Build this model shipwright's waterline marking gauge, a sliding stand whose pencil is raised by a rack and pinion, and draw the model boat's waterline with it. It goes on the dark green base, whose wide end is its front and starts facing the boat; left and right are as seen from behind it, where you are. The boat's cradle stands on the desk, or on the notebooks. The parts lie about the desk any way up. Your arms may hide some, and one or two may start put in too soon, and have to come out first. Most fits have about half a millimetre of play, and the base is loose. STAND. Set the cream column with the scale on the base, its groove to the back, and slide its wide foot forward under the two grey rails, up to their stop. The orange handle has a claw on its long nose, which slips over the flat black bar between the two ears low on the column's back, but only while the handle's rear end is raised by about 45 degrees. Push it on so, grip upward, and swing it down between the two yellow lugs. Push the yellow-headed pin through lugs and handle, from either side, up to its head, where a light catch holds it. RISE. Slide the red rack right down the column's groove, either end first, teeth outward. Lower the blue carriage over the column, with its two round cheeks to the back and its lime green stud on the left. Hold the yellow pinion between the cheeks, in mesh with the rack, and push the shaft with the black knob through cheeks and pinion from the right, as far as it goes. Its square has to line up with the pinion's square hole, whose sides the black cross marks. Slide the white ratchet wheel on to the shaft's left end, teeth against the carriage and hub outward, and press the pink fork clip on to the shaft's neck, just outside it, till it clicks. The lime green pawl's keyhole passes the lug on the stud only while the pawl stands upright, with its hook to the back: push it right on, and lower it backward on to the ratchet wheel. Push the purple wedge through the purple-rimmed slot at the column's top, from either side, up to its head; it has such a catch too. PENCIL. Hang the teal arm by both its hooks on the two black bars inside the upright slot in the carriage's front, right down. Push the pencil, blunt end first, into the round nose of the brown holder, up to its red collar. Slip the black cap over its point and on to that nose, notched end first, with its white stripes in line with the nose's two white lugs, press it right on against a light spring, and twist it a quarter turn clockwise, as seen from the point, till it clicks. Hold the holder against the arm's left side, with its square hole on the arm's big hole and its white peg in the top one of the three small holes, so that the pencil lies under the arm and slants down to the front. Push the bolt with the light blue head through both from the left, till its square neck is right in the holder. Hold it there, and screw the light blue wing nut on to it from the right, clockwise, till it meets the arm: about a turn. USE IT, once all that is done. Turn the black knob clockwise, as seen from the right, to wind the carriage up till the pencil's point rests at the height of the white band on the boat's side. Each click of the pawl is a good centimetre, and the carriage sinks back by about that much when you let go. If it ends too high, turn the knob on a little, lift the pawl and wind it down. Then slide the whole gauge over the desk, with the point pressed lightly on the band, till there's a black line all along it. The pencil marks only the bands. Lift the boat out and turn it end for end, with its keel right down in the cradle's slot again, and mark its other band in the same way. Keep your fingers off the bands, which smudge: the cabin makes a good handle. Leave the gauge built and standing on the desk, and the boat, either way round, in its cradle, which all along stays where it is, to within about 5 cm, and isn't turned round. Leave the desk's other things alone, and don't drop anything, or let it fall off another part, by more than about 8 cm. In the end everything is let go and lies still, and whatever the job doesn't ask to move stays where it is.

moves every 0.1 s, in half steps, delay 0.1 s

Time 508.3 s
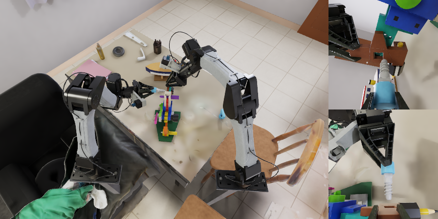C558 R499682393428569495511519597024 L484692393598508517498596471024

L504484503508500499490
L502492502
hold
hold
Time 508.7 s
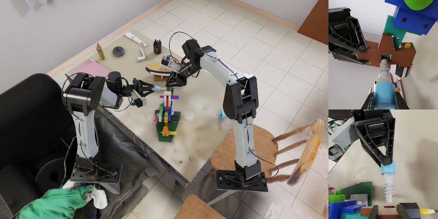C558 R499682393428569494511520597024 L484690394598507517498597475024

hold
hold
hold
hold
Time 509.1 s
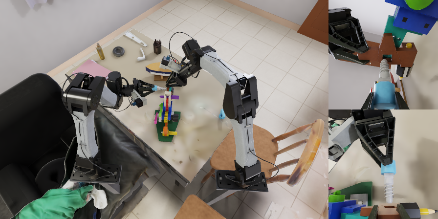C558 R499682393428569494511520597024 L484690394598506517498597475024

L502504500
L504506499
L504508499
L504512499496500501490
L504514499
L506512499
